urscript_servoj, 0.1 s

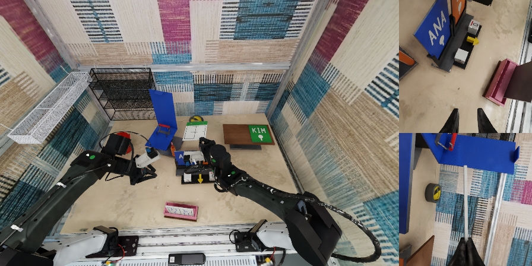R joints 38 78 42 26 17 -94, 370 -79 228, 93 34 -15, 10 17 98, 4. L joints -19 71 65 -60 34 39, 228 130 191, 15 -63 -76, -92 -38 13, 24. Camera -66 -59 784, 65 -1 -76, -3 -100 -1
servoj([0.6570, 1.3670, 0.7375, 0.4581, 0.2994, -1.6390]) # right
rq_move(245) # right
servoj([-0.3243, 1.2423, 1.1280, -1.0398, 0.5912, 0.6835]) # left
rq_move(193) # left

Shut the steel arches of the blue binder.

servoj([0.8905, 1.5165, 0.8538, 0.4805, 0.6074, -1.6967]) # right
rq_move(255) # right
servoj([-0.1796, 1.3736, 1.2481, -0.9474, 0.5178, 0.3683]) # left
rq_move(192) # left
